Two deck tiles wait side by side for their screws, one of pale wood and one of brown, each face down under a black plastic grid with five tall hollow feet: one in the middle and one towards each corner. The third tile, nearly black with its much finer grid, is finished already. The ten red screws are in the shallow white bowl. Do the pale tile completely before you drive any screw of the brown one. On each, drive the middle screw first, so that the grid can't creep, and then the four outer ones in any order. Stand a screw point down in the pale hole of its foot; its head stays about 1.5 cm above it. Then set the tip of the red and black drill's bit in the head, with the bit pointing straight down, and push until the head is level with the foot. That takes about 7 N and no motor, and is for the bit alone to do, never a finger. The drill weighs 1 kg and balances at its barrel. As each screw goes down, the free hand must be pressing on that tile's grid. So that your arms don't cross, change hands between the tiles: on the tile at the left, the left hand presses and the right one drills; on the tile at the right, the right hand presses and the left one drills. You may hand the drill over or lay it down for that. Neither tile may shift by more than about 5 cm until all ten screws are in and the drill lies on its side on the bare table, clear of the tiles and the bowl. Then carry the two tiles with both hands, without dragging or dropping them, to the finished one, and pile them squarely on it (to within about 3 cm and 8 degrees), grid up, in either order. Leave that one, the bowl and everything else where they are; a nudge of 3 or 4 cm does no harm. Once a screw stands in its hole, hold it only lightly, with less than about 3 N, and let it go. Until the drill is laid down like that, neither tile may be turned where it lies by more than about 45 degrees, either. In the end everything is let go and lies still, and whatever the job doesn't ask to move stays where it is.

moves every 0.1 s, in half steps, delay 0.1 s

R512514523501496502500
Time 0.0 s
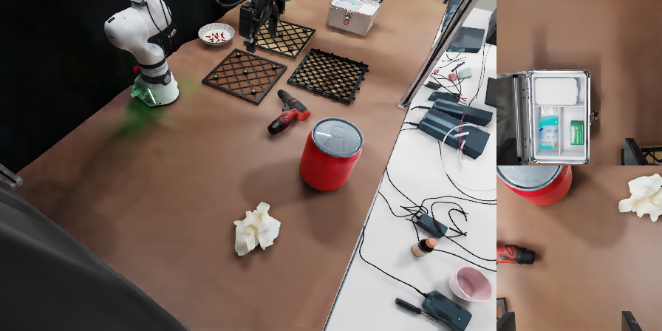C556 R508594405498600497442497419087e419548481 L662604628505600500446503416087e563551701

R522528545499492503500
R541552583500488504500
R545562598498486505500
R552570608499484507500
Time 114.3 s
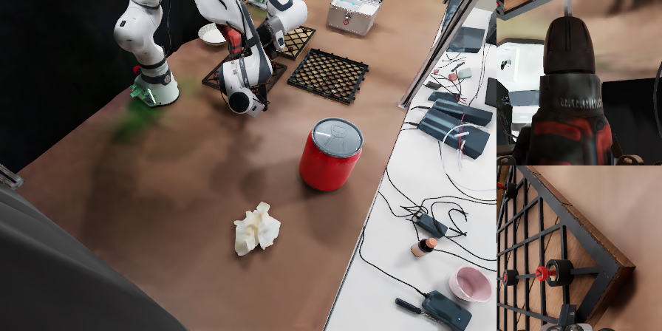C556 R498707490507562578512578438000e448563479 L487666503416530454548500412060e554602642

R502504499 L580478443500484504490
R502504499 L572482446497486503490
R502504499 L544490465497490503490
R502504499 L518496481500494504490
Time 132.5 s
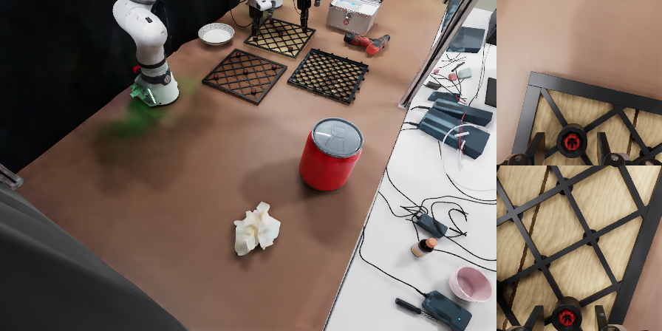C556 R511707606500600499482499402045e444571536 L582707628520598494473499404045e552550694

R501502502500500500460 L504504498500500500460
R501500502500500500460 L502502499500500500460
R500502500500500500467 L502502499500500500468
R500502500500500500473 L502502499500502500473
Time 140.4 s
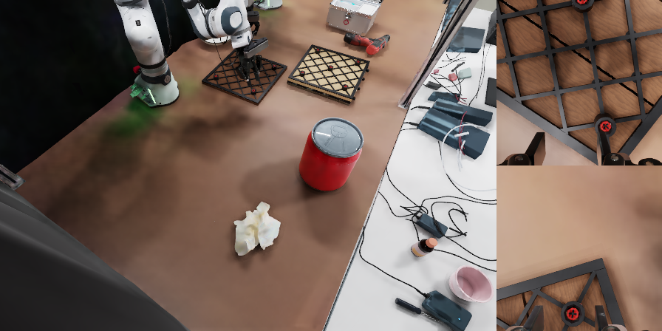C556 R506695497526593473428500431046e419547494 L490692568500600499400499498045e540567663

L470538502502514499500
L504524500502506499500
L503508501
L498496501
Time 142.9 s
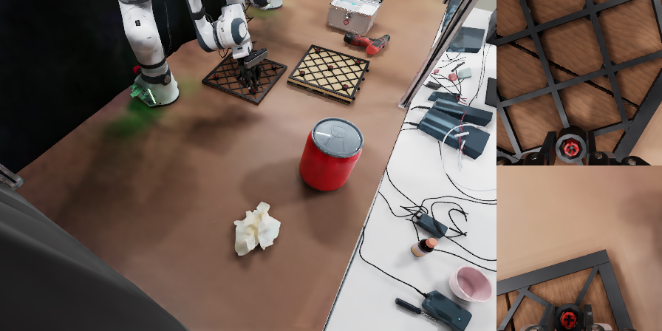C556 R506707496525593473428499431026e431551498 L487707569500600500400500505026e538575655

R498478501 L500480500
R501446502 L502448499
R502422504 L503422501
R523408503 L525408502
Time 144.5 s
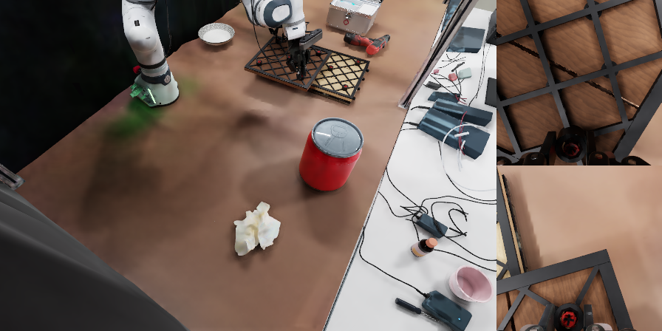C556 R564687496526593473429499430026e449562504 L544688569500600500400500504026e555561672

R607496501 L602490499
R609494500500498500490 L601490497
R609496500e565568489 L603490496500498500490
R607496499e564576487 L601492495
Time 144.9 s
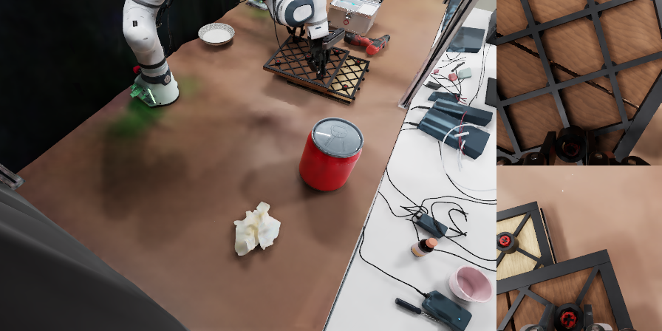C556 R589686497526593473429500430026e463576505 L568688569500600500400500503026e562562674

R607496499 L601492495
R596496499 L590494495
R586500501 L580496498
R561510499 L555506495
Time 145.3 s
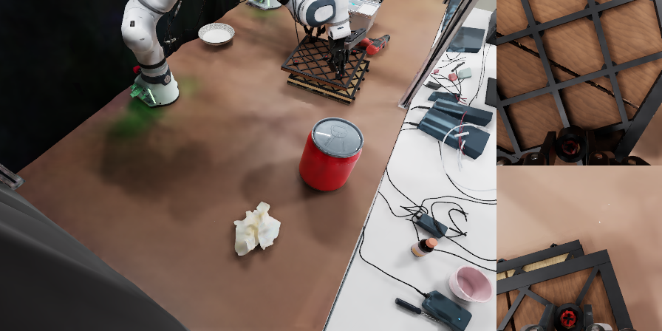C556 R605687497526593473429500429026e472590504 L585688569500600500400500503026e566564673

R546516500501498502490 L540514496
R522518501 L518514496
R510512498 L507510495
R501506497 L500506496
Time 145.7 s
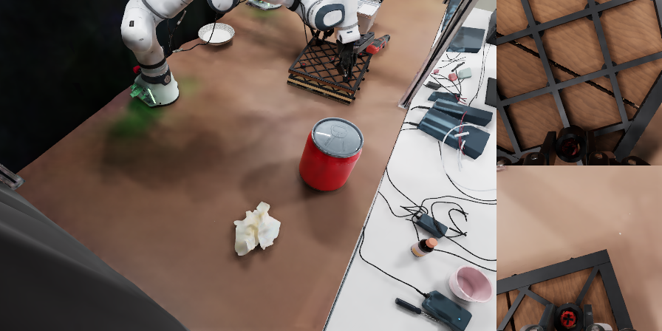C556 R611691497526593473430499429026e477601503 L590692569499600500400499502026e570567672

R502508499 L500506496
R504508498 L500506496
R504504500 L500502496
L500498496
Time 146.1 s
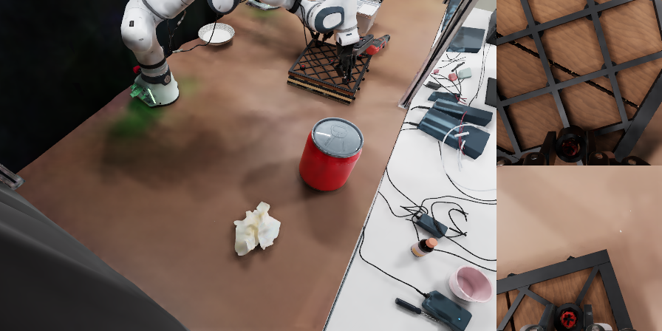C556 R611693497526593473430499429026e478602503 L590694569499600500400499502026e570568671

L500498496
L500498496
L500498496
L500498496
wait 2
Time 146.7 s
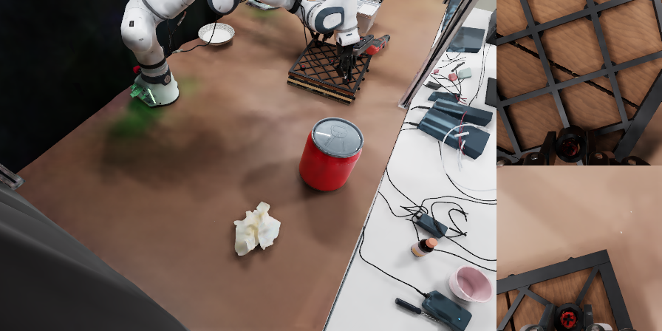C556 R611693496526593473430499429026e478602503 L590694568500600500400500503026e570568671

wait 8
R501500502 L500500500
R499502503 L500502500
R499502503500500500519 L500502500500498500519
R501502502500500500519 L500502500500498500519
R501500502500500500519 L500500500500498500519
R496504495498502501512 L501504506503500501512
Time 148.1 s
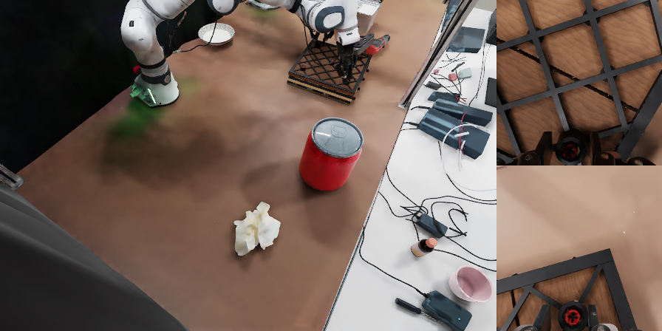C556 R612692497526593474430500429042e477601503 L589693567500600499400500502043e570567672

R494480492 L501478513
R494450496 L500450509
R462408499 L488410538
R429394498 L477396567
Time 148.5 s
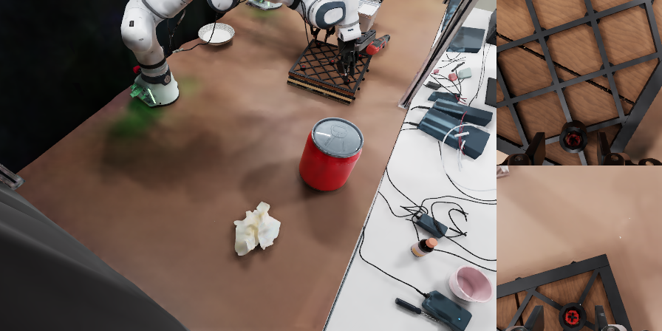C556 R610683497526593473429499429045e473594503 L589684569500600500400500502045e566563677

R401408498 L468408595
R395428496 L464426601
R420464496 L471458578
R448476497 L481474552
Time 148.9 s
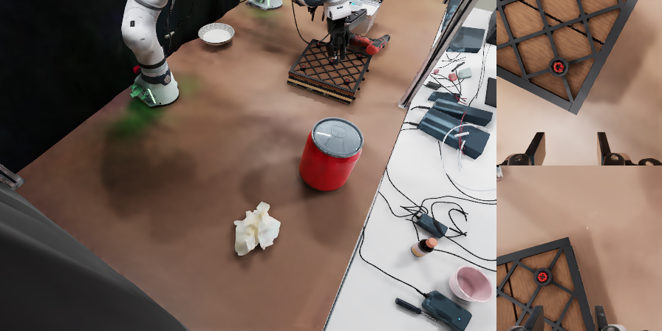C556 R591666497526593473430499429045e461573503 L583667587501600500400501502045e554552690

R481492497 L492492521
R495500498 L497500508
L499502503
hold
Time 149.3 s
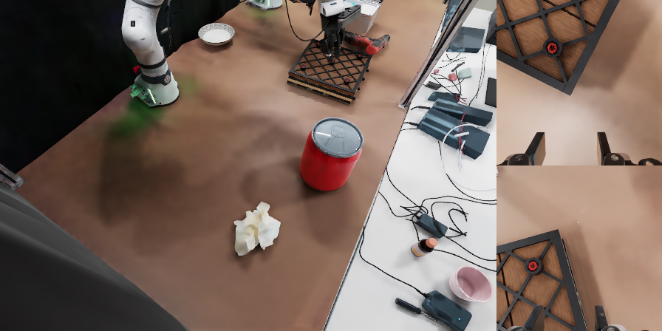C556 R589665496526593473429499429045e457569503 L583666589500600500400500502045e550549695

L499502503
L499502503
hold
hold
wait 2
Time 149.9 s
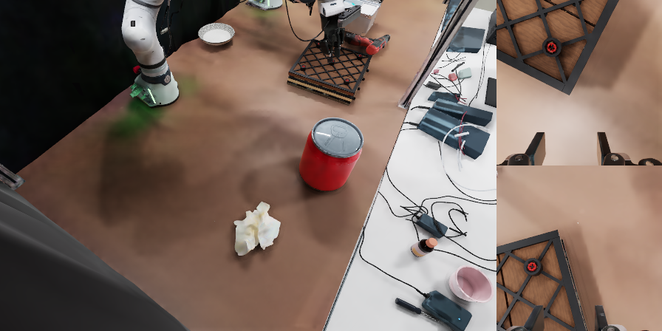C556 R589665496526593473429499429045e457569503 L583666589500600500400500502045e550549695

hold
hold
hold
hold
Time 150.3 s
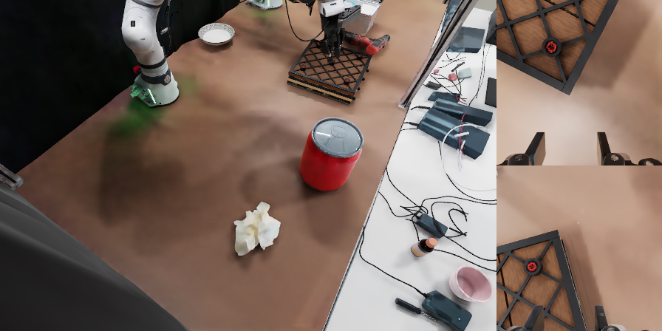C556 R589665496526593473429499429045e457569503 L583666589500600500400500502045e550549695

hold
hold
hold
hold
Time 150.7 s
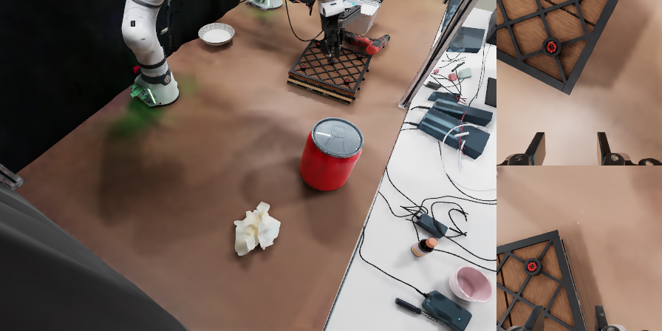C556 R589665496526593473429499429045e457569503 L583666589500600500400500502045e550549695

hold
hold
hold
